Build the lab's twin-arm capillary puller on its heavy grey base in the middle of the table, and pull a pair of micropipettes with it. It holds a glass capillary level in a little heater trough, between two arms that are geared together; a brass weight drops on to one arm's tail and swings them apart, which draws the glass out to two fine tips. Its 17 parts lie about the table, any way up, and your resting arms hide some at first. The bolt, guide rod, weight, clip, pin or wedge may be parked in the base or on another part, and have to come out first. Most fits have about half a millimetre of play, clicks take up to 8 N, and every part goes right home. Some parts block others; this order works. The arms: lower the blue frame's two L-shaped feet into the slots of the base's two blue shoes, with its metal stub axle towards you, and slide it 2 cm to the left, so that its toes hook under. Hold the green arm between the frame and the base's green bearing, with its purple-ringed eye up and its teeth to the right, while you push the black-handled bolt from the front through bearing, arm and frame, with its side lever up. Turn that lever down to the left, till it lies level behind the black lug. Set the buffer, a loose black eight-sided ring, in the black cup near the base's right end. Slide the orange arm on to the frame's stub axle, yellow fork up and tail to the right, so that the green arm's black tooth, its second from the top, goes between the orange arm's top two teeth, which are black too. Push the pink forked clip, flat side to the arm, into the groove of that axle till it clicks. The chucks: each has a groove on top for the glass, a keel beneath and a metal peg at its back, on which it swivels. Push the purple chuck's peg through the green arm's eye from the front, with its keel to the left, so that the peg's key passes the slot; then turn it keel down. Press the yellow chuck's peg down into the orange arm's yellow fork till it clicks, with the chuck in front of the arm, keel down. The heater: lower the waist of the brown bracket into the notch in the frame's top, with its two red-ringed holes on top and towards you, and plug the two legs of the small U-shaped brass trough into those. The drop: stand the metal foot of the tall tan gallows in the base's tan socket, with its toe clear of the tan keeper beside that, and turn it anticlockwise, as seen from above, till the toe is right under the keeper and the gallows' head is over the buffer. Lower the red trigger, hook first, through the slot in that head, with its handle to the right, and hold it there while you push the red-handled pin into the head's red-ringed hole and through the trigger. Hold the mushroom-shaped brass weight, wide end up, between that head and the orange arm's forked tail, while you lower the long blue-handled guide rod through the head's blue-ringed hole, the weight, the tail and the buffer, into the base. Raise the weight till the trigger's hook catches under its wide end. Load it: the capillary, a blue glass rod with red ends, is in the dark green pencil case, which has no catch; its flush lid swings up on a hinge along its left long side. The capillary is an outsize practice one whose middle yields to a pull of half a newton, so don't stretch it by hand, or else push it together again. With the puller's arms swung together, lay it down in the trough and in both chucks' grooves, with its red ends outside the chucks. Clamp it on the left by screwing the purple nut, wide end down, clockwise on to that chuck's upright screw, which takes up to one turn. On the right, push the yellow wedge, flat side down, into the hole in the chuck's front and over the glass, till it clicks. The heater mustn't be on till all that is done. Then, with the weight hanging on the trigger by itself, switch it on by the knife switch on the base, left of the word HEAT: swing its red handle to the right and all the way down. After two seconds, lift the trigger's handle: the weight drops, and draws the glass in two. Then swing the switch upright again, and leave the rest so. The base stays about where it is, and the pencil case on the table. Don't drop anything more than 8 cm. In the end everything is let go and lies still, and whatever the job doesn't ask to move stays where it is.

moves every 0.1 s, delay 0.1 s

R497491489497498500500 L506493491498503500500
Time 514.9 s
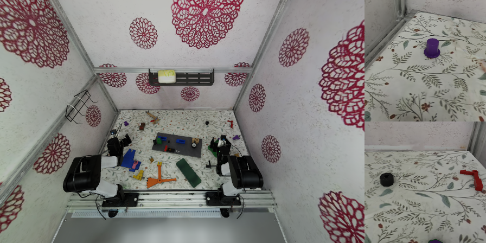C550 R565694371514520597599495487087 L384696375468533589594498534086

R494482477493496500500 L513487481496506500500
R494482478494496500500 L512487482497506500500
R493487475490495500500 L516487479495508501500
R492505472481494501500 L518496475490509501500
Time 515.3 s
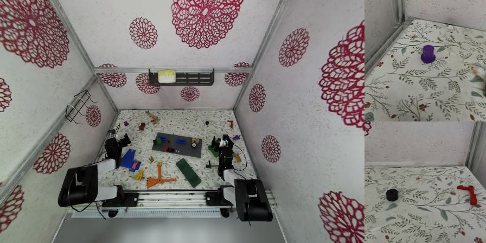C550 R564683366512515598599496489087 L386689371471531590595498531086

R491502466478494501500 L522494468488511501500
R493492475485495500500 L517497475490509500500
R490491467481493500500 L521497468487511500500
R488493457475492500500 L526495461484514500500
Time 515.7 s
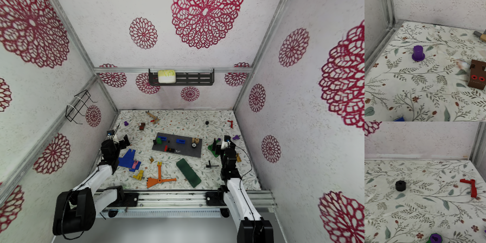C550 R562677357507524597600495494087 L391683364478534591597500524086

R487486451476491501500 L528485459486515500500
R487478452480491501500 L527479462488514501500
R488489454479491501500 L525491464485513500500
R490505465480493500500 L519503472486510500500
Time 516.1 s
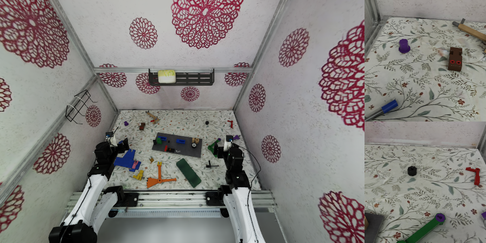C550 R558666344500540592600495503087 L399673352490540591599502510086

R490497464483493500500 L518502471486510500500
R489488463485493501500 L519495470488510500500
R488476460487492501500 L522483467490512500500
R490480468490493501500 L517484473493509500500
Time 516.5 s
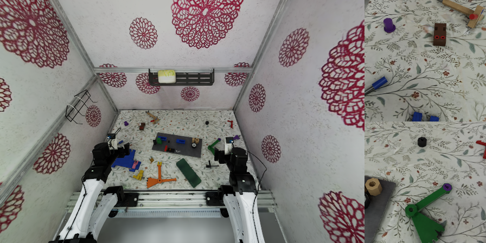C550 R556662334495552585600497508087 L404672345498550587600503501086

R489482463487493501500 L521482466491511501500
R487480455484491501500 L526482458488513501500
R487477458485491501500 L527477454488514501500
R488481463488492501500 L524476454490513500500
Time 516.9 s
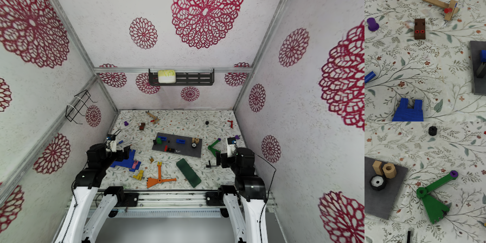C550 R554654326490560580599498513087 L410664337506554584600503491086

R490494470488493501500 L519485458488510500500
R493501479490495501500 L516491461488509501500
R495501486494496501500 L512492466489506501500
R496501492497497501500 L507494472491503501500
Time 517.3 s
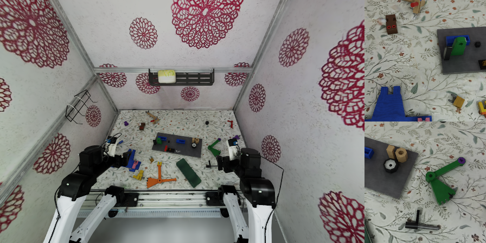C550 R552651318487567573598500518087 L420655324521559578596502473086

R496498495 L503496478492501501500
R495496497501497500500 L499498484493499501500
R496495498 L497497487494497501500
R497495498 L498497490496497501500
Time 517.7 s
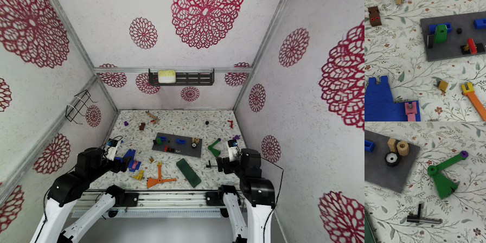C550 R551652317485569571598500521087 L422653319524564573595500468086

R500495499 L499496491497498501500
R500495499 L497495492497497501500
R501495499 L496494493497497501500
R501495499 L496494493498497501500
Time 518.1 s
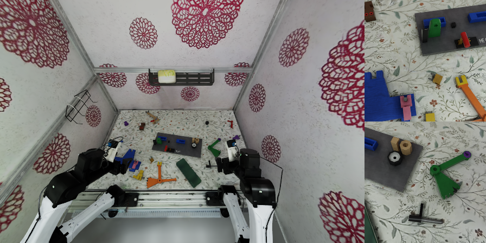C550 R551652317485569571598500520087 L424652316526566571594500466086

R500494499 L496497495498497501500
R499494499 L495499497499496501500
R499494499 L493499500499496501500
R499494499 L494499500500496501500
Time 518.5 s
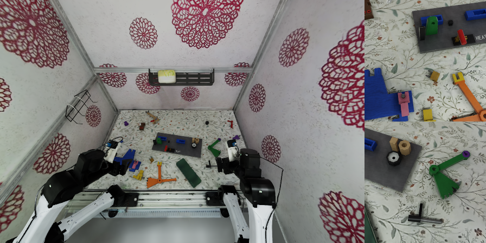C550 R552652317485569571598500520087 L424651315527566570594499465086

R499494499 L495499500
R500495499 L497499499
R500494499 L496499500
R500494499 L496499500
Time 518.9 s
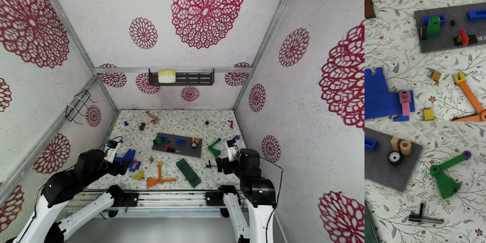C550 R551652317485569571598500520087 L424651315526566570594499466086

R500495499 L495499500
R500494499 L496499500
R499494499 L496499499
R499494499 L496499499
R500494499 L496499499
R500494499 L496499500
R500494499 L496499499
R499494499 L496499499
R499494499 L496499499
R500494499 L496499500
R500494499 L496499500
R499494499 L496499499
R498494499 L497499499
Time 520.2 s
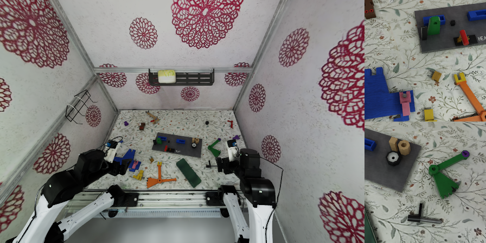C550 R552652317486569571598500519087 L424651315526566570594499466086

R499494499 L497499499
R499494499 L496499500
R499494499 L495499500
R499494499 L496499500
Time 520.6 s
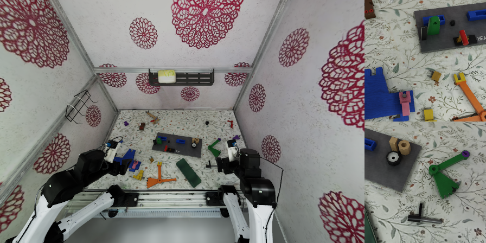C550 R552652317486569571598500519087 L424651315526566570594499466086

R499494499 L491509509495497502500
R499494499 L487520519490497504500
R499494499 L490519518490499503500
R499494499 L501525519488507503500
R499494499 L504525520489510502500
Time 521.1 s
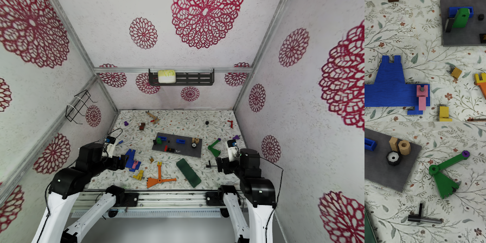C550 R552652317486569571598500520087 L418656320515574566598500478086

R499494499 L497529525488506503500
R500494499 L497522520491505502500
R500494499 L497521521491504502495
R500494499 L494522523491503502495
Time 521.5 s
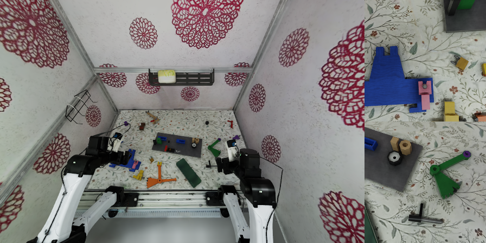C550 R551652317485569571598500520087 L416665327514583554597500474085

R500494499 L490527527488501503500
R500494499 L492523520491501503500
R500494499 L492522520491500503500
R500494499 L490522521491500503500
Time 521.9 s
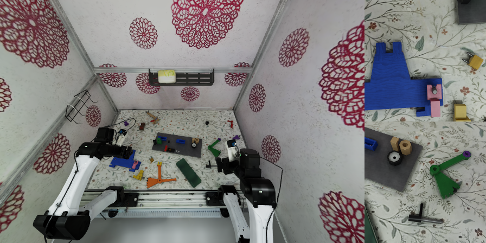C550 R551652317485569571598500520087 L414673335512590542597499475082

R501494499 L485526526488498504500
R501494499 L487519521491498504500
R500494499 L487518523492499505500
R498494499 L486514524492499505500
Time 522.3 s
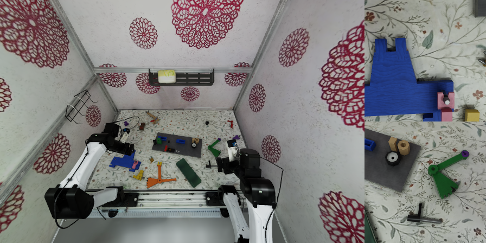C550 R552652317486569571598500519087 L411683341509595529597498476082

R497494498 L483521530489498506500
R497495498 L485518522491498505500
R498495499 L486517518491498505500
R500494499 L487512515492498504500
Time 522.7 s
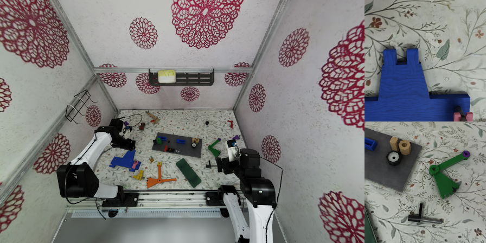C550 R551652317485569571598500520087 L408690349505598518598499478082

R500494499 L487513517491498504500
R500494499 L487515512490498504500
R499495499 L489512507491498504500
R500495499 L490508505492499503500
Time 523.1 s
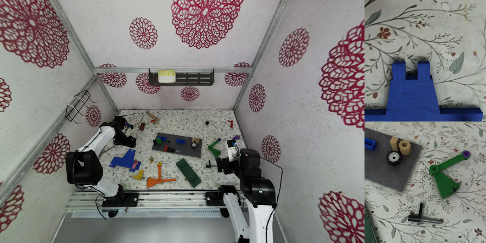C550 R552652317485569571598500520087 L405695356502599511598500479082

R499494499 L491505503493499503500
R500495499 L492505501493498502500
R499494499 L492505498493499502500
R499494499 L492506498492498502500
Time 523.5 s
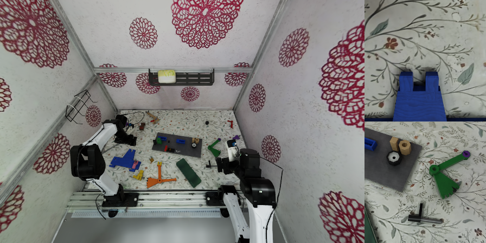C550 R552652317485569571598500520087 L404698360500600508598501480082

R499494499 L492506498492498502500
R500495499 L493505497493499502500
R500494499 L494502494494499502500
R500494499 L495500492495499501500
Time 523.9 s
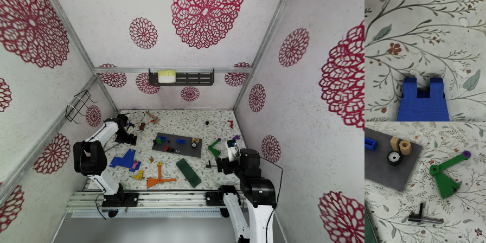C550 R551652317485569571598500520087 L403700361499600505598502480082

R500494499 L495499492495499501500
R500494499 L496499492495499501500
R499494499 L496499492495499501500
R498495499 L496499492495499501500
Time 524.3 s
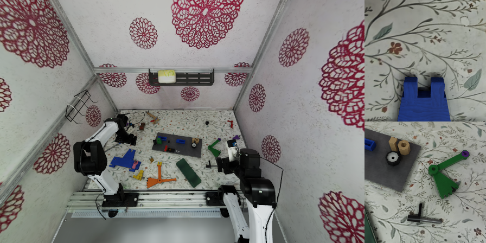C550 R552652317486569571598500519087 L403700361499600505598502481082

R498494499 L496499493495499501500
R499494499 L496500493495499501500
R499495499 L496500493495499501500
R499494499 L496500492495499501500
R498494499 L496500492495499501500
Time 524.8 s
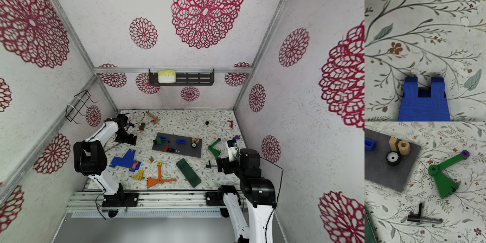C550 R552652317486569571598500519087 L403700361499600505598502481082

R498494499 L496500492495499501500
R499494499 L496500492495499501500
R500495499 L496500492495499501500
R500494499 L497500493496499501500
R499494499 L497500495
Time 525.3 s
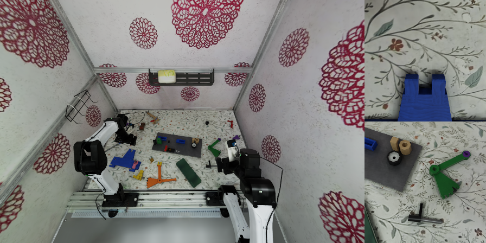C550 R552652317485569571598500520087 L402700360499600503598502481082

R499495499 L499500497
R500494499 L499500498
R500494499
R500495499
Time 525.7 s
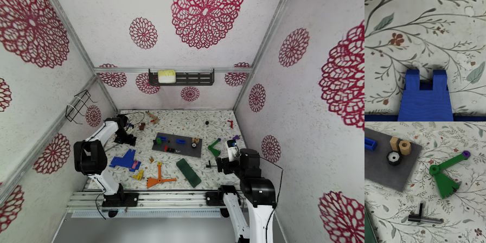C550 R552652317485569571598500520087 L402700359498600501598502481082

R499495499
R499495499
R499494499
R500494499
R500494499
R500494499 L501513499500500499500
R499494499 L501526497500501498500
R499495499 L501536496
R499494499 L502538497
R499494499 L502527503503501499500
R499495499 L502522506504501499500
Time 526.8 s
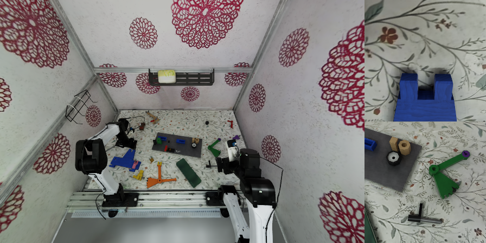C550 R552652317486569571598500520087 L401710357498600498598501482082

R499494499 L502519506504501499500
R500494499 L502519504503501499500
R500494499 L502519502
R499495499 L502516501
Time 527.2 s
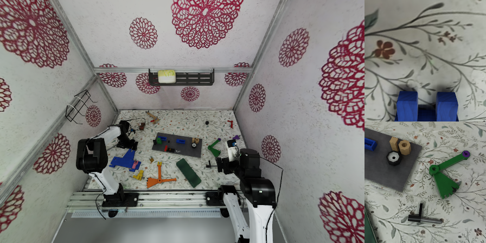C550 R552652317486569571598500520087 L401714358498600501598502482082

R499494499 L502515501
R499495499 L502513501
R499494499 L502513500
R498494499 L502513499
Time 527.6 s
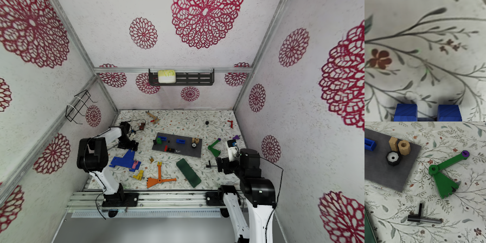C550 R552652317486569571598500519087 L401717358498600502598502482082

R498494499 L502513498
R499495499 L502511499
R499494499 L502508499
R499494499 L502506499
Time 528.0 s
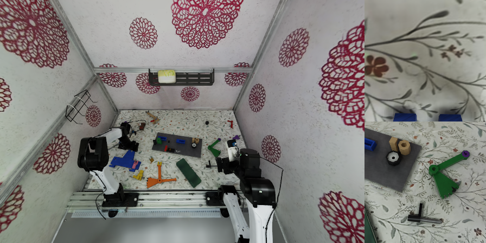C550 R552652317486569571598500520087 L401719359498600502598502482082

R499494499 L502505498
R499494499 L502505497
R500495499 L502505497
R500494499 L502504498
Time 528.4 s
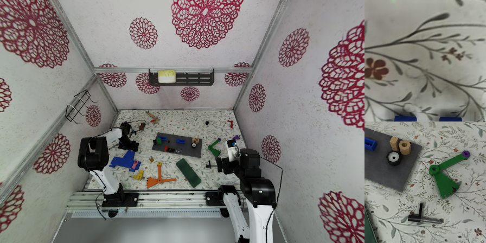C550 R552652317485569571598500520087 L401719358498600502598502482082

R499495499 L502503499
R498495499 L502503499
R499494499 L502503499
R500494499 L502503498
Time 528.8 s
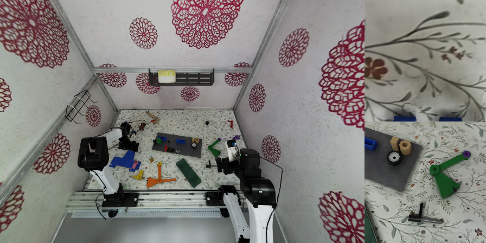C550 R551652317485569571598500520087 L401719358498600502598502482082

R501494499 L502503498
R501494499 L502503498
R500494499 L501502499
R498494499 L502501499
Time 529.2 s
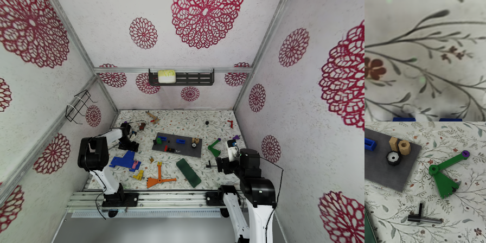C550 R552652317486569571598500519087 L401720358498600502598502482082

R498494499 L502501499
R499495499 L502501499
R500494499 L502501499
R500494499 L502501499
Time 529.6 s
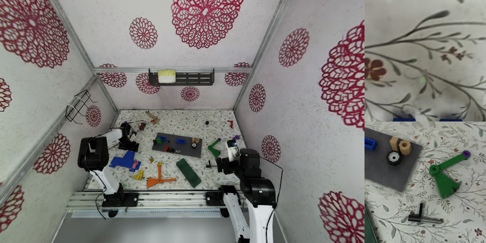C550 R552652317485569571598500520087 L401720358499600502598502481082

R499494499 L502501499
R499494499 L501501499
R499495499
R500494499
R500495499
R499494499
R499495499
R499495499 L500500500499500500460
R499495499 L500500500500500500460
R498495499 L500500500500500500460
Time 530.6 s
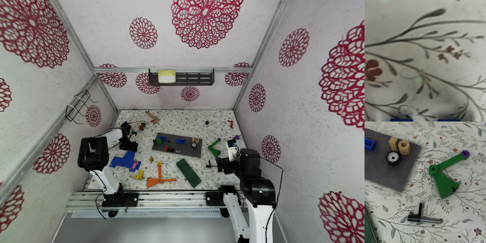C550 R552652317486569571598500519087 L402720358499600502598501481057

R498494499 L500499500500500500460
R499495499 L500499500500500500460
R499495499 L500499500500500500460
R499494499
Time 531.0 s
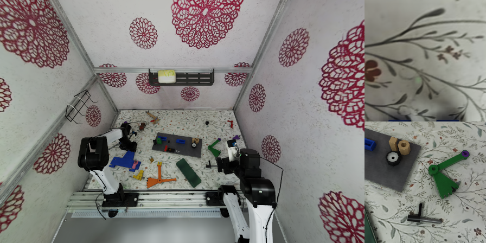C550 R552652317486569571598500519087 L402720358499600502598501481050

R499494499
R499494499
R498495499
R498494499
R498495499
R499494499
R499494499
R499494499
R498495499
R498494499
R498495499
R499494499
R499494499
R498495499
R498494499
R499494499
R499494499
R499494499
R499494499
R500494499
R499495499
R499494499
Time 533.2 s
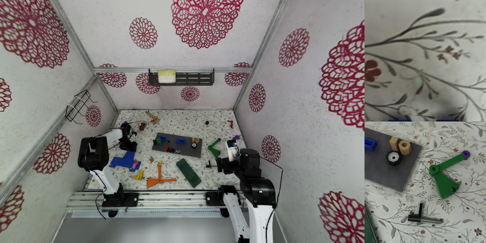C550 R552652317486569571598500520087 L402720358499600502598501481050

R498494499
R499494499
R492496508501495501500
R485498517500490501500
R477501529499485501500
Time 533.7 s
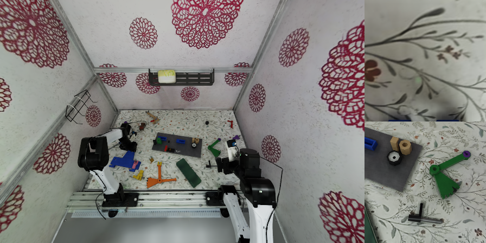C550 R550652317483570570597500524087 L402720358499600502598501481050

R474503538499483501500
R477502534500485501500
R474500534502483501500
R471498534503481501500
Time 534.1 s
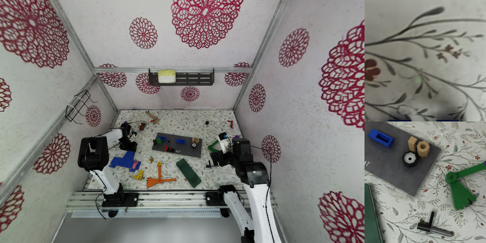C550 R544655327474574562593502537087 L402720358499600501598501481050

R473498529504482501500
R472499532503481502500
R470497533503479502500
R472496529503480502500
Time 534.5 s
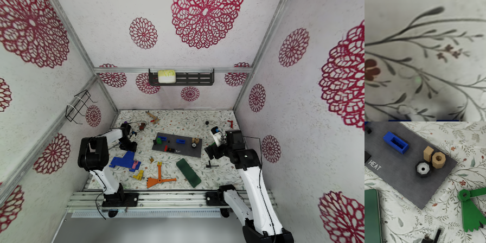C550 R538657335465575556587503549087 L402720358499600501598501481050

R469494532503479502500
R468492533504478503500
R470488529505480503500
R470490530505479503500
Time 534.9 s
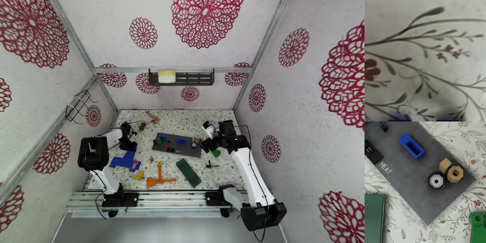C550 R530661347456578544576506565087 L402720358499600501598501481050

R469493530503478503500
R471493527503480504500
R470495528502479504500
R469495527501478503500
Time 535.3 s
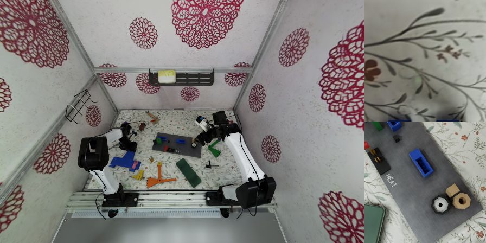C550 R524662356449578536565508575087 L402720358499600501598501481050

R471493524501480503500
R470498523500479503500
R471501520498478503500
R473500517497480503500
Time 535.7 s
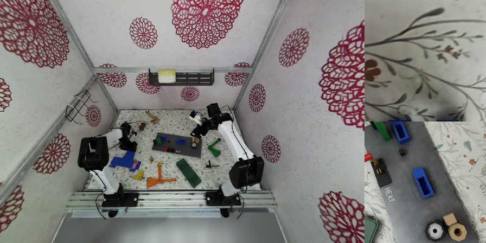C550 R516663366443578527551507586087 L402720358499600501598501481050

R472502518496479503500
R472503517495478502500
R477500510495482503500
R481503503494485502500
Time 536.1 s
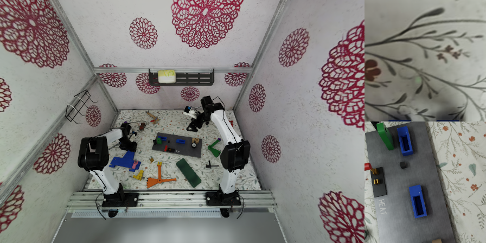C550 R508664378440578516535508593087 L402720358499600501598501481050

R485503496493487502500
R487499496495489503500 L500488499
R490500492495492503500 L501477499
R494502487494495502500 L503472497
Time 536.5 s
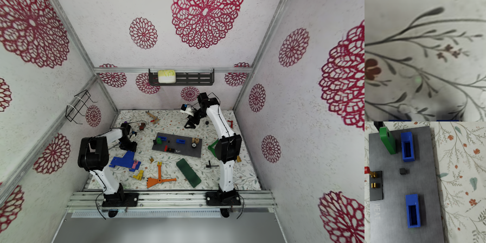C550 R505665381439578509526509596087 L402720358499600501598501481050

R495499489495496503500 L505470495
R494498491496497503500 L508476490
R494498492497497503500 L510481487
R494498493496497503500 L512484486
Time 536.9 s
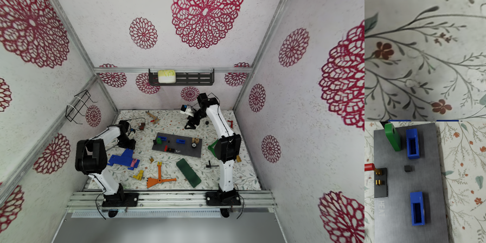C550 R505665380439579507524510596087 L402711357499600502598501481050

R494499493496497503500 L513484487
R494499493497497503500 L512484488
R494500492496497503500 L512484489
R494500492496497503500 L512484489
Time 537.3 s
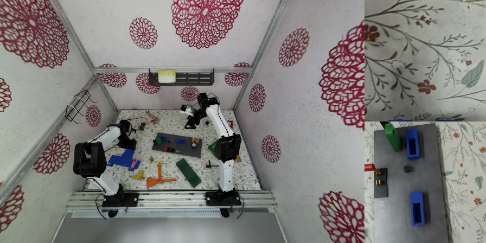C550 R505665380439579507524510597087 L405707355499600502598501480050

R494500492496498503500 L512484489
R494500492496498503500 L513482489
R494500492496498503500 L515479488
R494500493496498503500 L516478488501499500490
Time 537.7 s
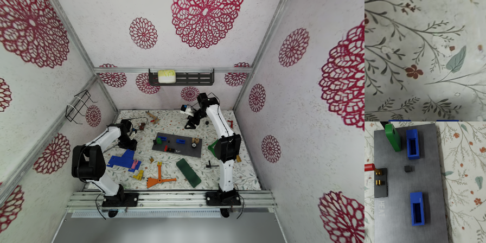C550 R505665380439579507524510597087 L409702351499600502598501480050

R495500493496498503500 L515480489
R495500493496498503500 L512483490
R496501494497498502500 L509486491
R496501494497498502500 L508489492
